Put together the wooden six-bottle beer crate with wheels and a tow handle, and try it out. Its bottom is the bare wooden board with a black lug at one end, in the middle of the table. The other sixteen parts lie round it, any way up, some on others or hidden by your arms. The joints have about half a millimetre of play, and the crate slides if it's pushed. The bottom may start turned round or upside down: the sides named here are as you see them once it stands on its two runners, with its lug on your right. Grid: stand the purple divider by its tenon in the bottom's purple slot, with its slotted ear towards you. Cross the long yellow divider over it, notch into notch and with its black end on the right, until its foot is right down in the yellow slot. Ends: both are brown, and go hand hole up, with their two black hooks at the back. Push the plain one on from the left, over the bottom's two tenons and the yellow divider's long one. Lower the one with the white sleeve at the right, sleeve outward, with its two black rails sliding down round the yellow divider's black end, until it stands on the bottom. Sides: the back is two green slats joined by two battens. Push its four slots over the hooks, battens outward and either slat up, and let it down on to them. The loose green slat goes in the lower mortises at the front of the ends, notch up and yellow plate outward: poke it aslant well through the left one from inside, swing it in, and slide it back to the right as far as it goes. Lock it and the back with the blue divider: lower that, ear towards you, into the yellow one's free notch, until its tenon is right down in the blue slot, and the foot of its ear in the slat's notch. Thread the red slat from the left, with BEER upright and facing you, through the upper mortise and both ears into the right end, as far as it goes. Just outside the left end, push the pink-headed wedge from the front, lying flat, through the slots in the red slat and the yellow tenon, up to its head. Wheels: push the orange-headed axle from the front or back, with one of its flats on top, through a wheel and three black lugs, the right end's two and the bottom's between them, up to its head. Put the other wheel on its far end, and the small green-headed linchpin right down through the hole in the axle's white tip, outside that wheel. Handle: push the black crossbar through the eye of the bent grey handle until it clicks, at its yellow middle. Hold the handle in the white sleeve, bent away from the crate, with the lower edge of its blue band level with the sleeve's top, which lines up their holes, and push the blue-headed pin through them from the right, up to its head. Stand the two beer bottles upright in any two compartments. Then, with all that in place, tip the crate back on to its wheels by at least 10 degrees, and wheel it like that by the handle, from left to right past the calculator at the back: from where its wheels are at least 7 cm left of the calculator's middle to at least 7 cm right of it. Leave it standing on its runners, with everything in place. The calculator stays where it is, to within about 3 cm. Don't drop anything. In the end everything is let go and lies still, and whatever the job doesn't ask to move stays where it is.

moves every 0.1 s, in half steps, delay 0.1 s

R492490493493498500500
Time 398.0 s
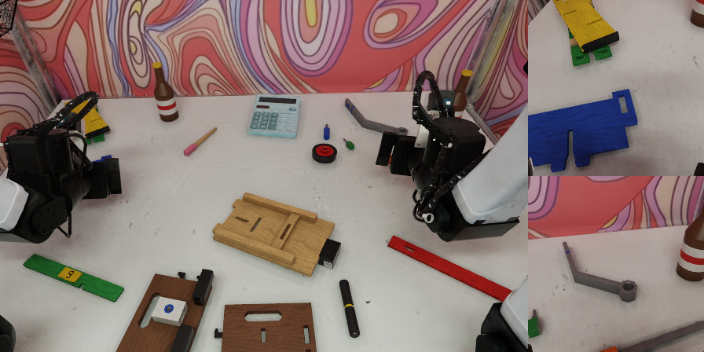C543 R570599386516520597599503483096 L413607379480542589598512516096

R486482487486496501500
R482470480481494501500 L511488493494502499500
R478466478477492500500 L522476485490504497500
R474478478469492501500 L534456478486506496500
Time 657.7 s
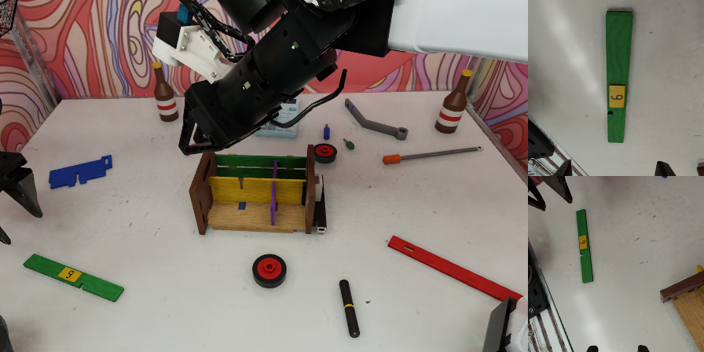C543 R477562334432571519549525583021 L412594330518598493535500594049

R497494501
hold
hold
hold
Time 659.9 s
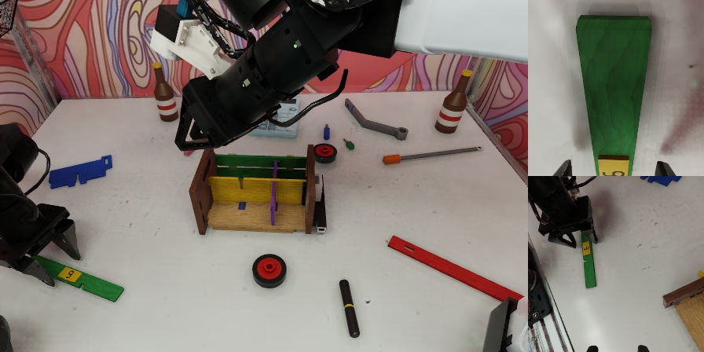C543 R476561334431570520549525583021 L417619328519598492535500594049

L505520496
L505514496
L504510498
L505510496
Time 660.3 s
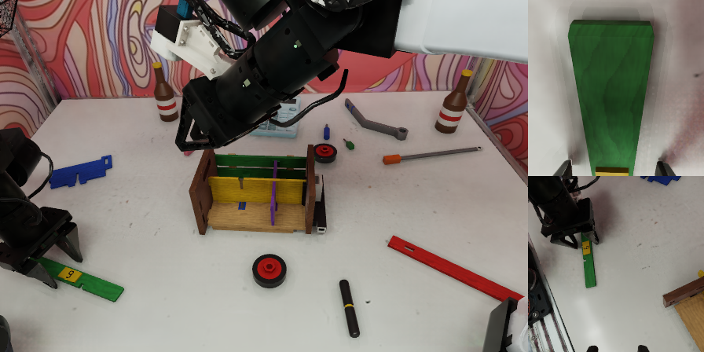C543 R477561334431570520549525583021 L417621329519598493535500594049

L505510496
L506510494
L503508495
L502506497
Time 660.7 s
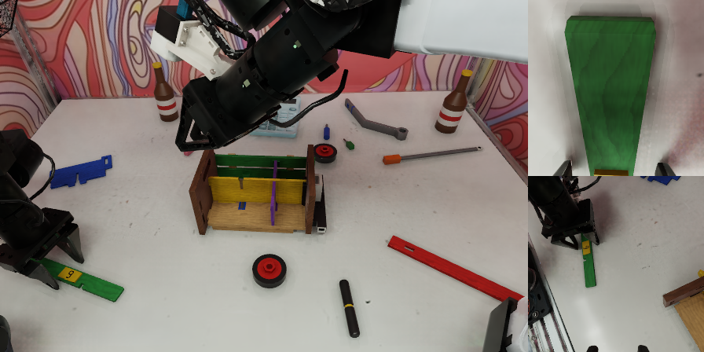C543 R477561334431570520549525583021 L418621328519598493535500594049

L500506496
L500506496
L500506496
L502506497
L502506497
L502506497
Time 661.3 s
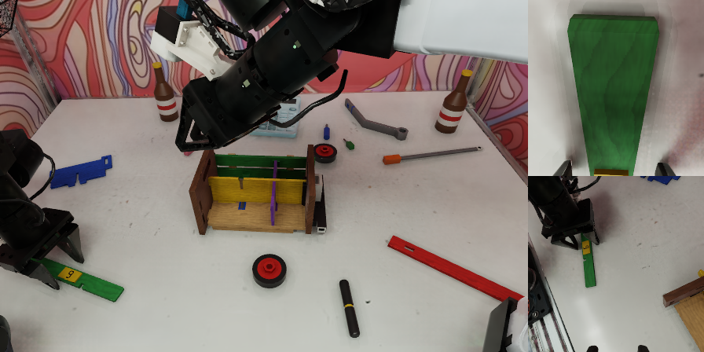C543 R477561334431570520549525583021 L418621328519598493534500594049

L500506496
L502506497
L500506496
L500506496500502500460
L500506496500502500460
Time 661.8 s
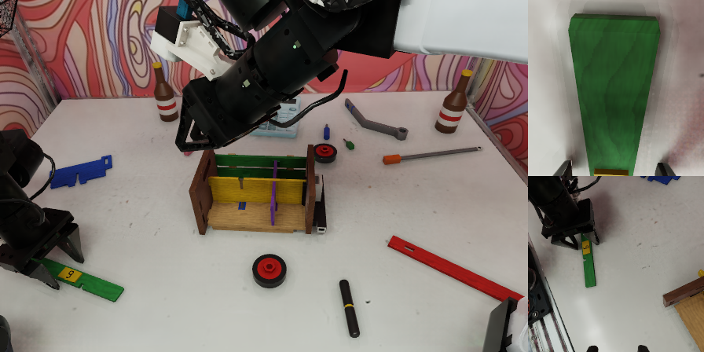C543 R477561334431570520549525583021 L418621328519598493534500594040

L500506496498502499468
L499506495497502501477
L499506495497502501477
L499506495497502501477
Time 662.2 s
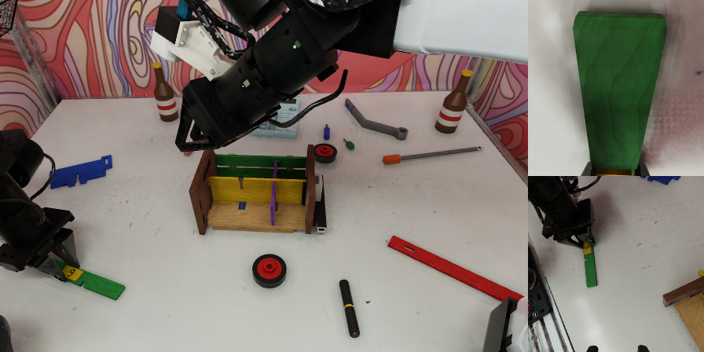C543 R477561334431570520549525583021 L418621329520598493534500594023

L499506495
L499506495
L499506495
L499506495
L499506495
L499506495
L499506495
L499506495
L499506495
L499506495
L499506495
L499506495
L499506495
L499474497
L500444500500500500490
L504432500504514505490
L510432503513528510490
L515450495514540513490
L512466491514546515490
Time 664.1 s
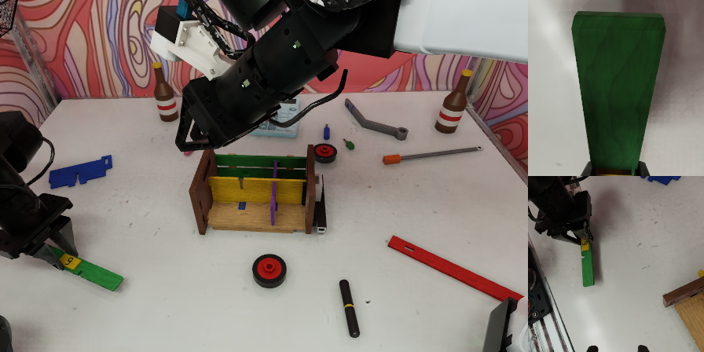C543 R477561334431570520549525583021 L420614330518598496540497591023

L509474496515550518490
L506476501518552520490
L506478501518552520490
L505480503520550521490
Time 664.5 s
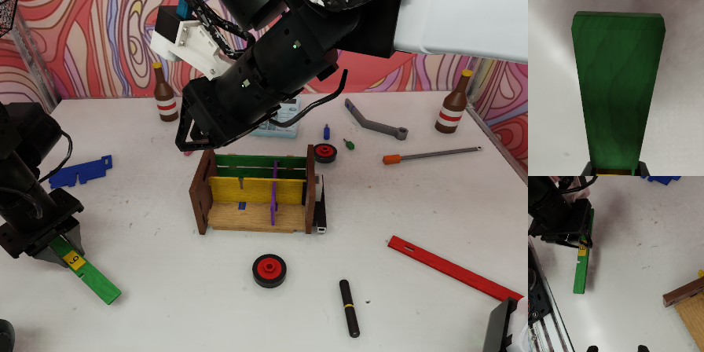C543 R477561334431570520549525583021 L424611329511599499562494579023

L506482501520550521490
L505484503520552521490
L503484506520552521490
L504482509522552522490
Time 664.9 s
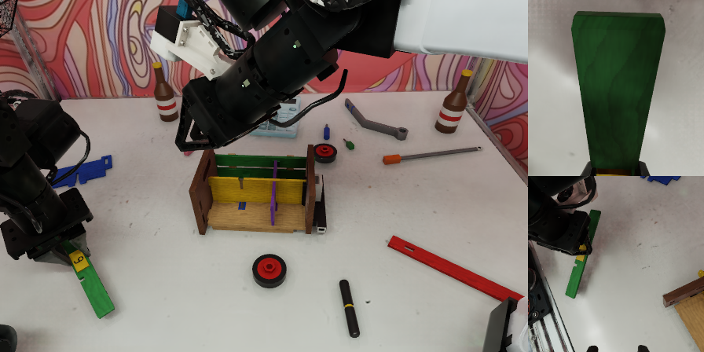C543 R477561334431570520549525583021 L427609328504600505580494560023

L507482511524552523490
L508480514524550523490
L507480516524550523490
L507480516525548524490
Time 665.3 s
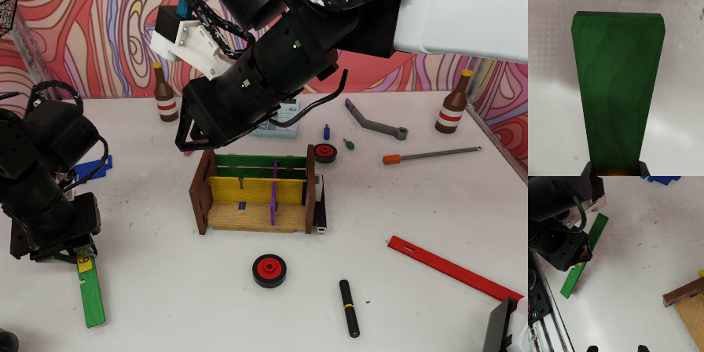C543 R476561334431570520549525583021 L431608328498599513593497537023

L507480516525550524490
L509478517526550522490
L508476518526548522490
L511476518527548525490
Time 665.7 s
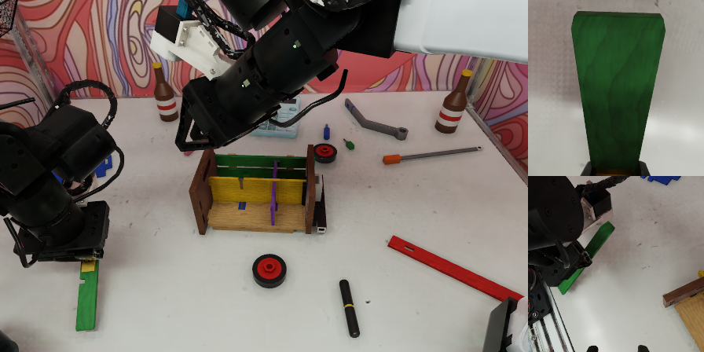C543 R476561334431570520549525583021 L434606327493597522599504512023

L512474519527548525490
L512474519527548525490
L511474520530546524490
L513472521530546524490
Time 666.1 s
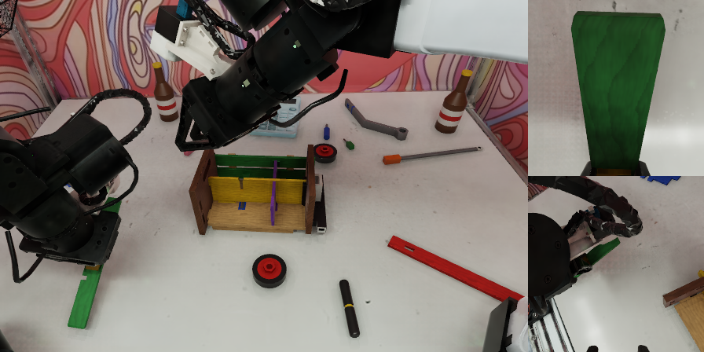C543 R476561334431570520549525583021 L437605327490594533598515487023

L515472522530546524490
L516470523530546524490
L517470522532546525490
L517468522532544525490
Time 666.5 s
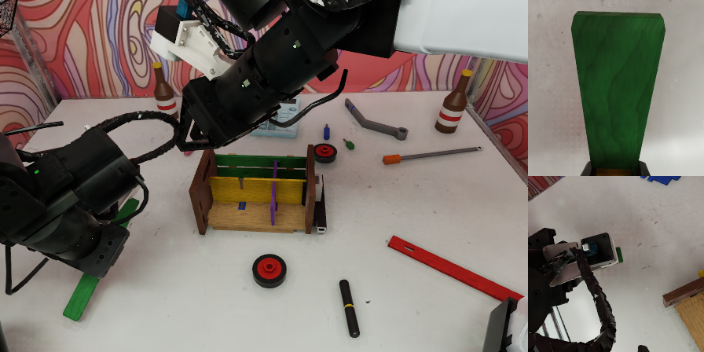C543 R476561334431570520549525583021 L440603327490589544590527466023

L519468523533544524490
L519466523534542525490
L522466522534544525490
L525464521534542525490
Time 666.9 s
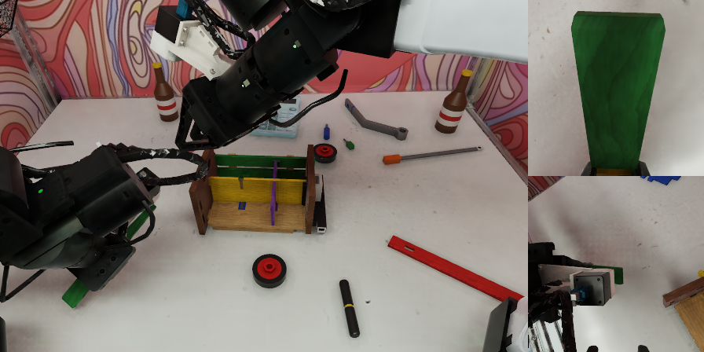C543 R476561334431570520549525583021 L444602327492583555575541449023

L524462523534542525490
L526462522536540526490
L526460522537540524490
L528460519539540525490
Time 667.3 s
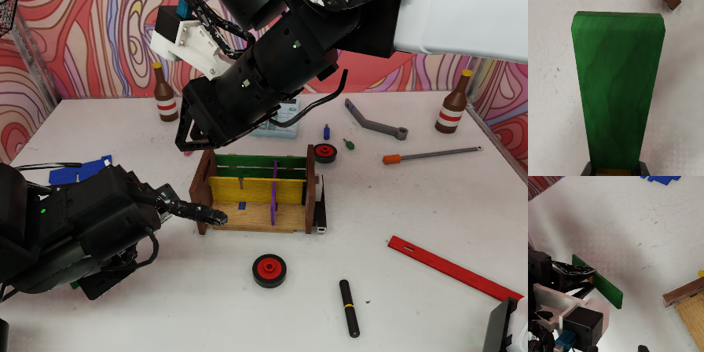C543 R476561334431570520549525583021 L448600327496575566556556439023

L530458520539538525490
L530458520539538525490
L532456521540536523490
L533456519540536523490
